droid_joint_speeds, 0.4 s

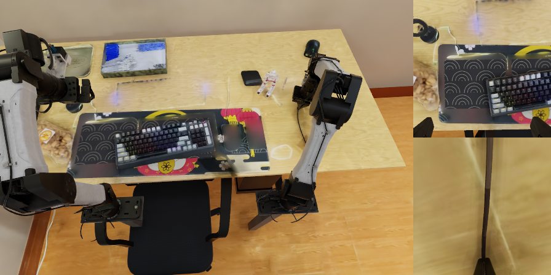R joints -19 130 99 -61 0 2, 402 -445 13, -3 1 -100, -35 -94 0, 2. L joints 12 78 97 -84 5 10, 276 352 305, 43 0 -90, 0 -100 0, 95. Camera -165 -25 862, 46 -1 -89, -4 -100 -1

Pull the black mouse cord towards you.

[-0.06, -0.34, -0.54, 0.20, -0.01, -0.11, 1.00, 0.00, 0.00, 0.00, 0.00, 0.00, 0.00, 0.00]
